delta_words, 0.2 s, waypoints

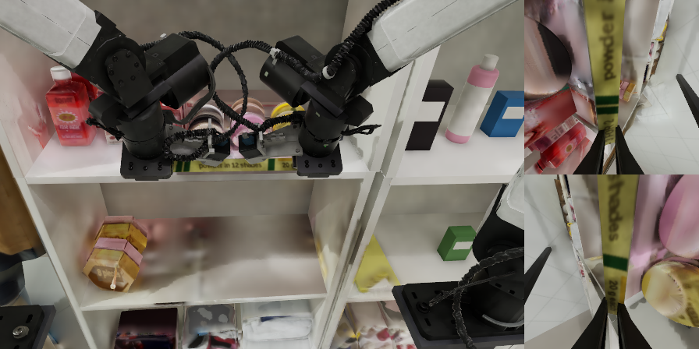R 93 355 505, -3 86 50, -8 -50 86, 12. L -151 352 480, -9 85 52, 8 52 -85, 13. Camera 769, 3 60 80, 100 -5 0

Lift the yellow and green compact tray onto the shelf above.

R left 5 down 2 away 34 ccw 2 tipleft 1 close 12 L left 2 down 4 away 34 tipnear 1 cw 2 tipright 2 close 13
